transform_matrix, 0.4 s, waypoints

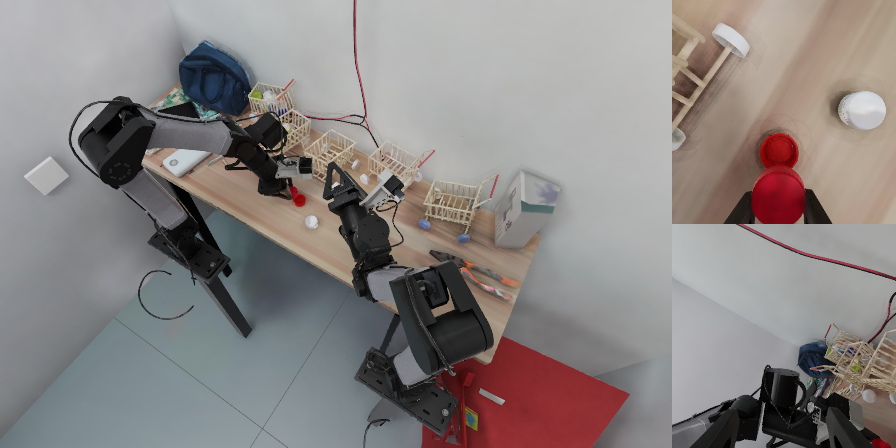R 257 17 256, 64 74 20, 46 -17 -87, 61. L 267 181 56, 25 -37 -89, -86 -52 -2, 33. Camera -186 -247 907, 44 27 -86, 53 -85 0
right matrix: 0.610 0.461 0.644 0.257 -0.654 -0.166 0.738 0.017 0.447 -0.872 0.200 0.256; gripper: 0.061
left matrix: 0.454 -0.856 0.248 0.267 -0.771 -0.517 -0.372 0.181 0.446 -0.022 -0.895 0.056; gripper: 0.033

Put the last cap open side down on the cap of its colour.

right matrix: 0.609 0.462 0.644 0.257 -0.654 -0.168 0.738 0.017 0.449 -0.871 0.200 0.256; gripper: 0.063
left matrix: 0.426 -0.872 0.243 0.281 -0.783 -0.490 -0.384 0.166 0.454 -0.027 -0.891 0.033; gripper: 0.023
